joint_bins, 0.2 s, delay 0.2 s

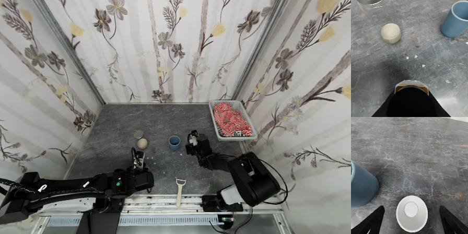R joints 21 88 23 25 1 -1, 333 -183 44, 73 25 -64, 34 -94 2, 86. L joints -76 68 38 -44 -38 -63, 155 115 105, 65 -7 -75, -14 -99 -3, 43. Camera -58 -59 804, 63 -1 -77, -1 -100 1

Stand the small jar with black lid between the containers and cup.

128 128 128 129 128 129 231 128 129 128 128 128 128 0
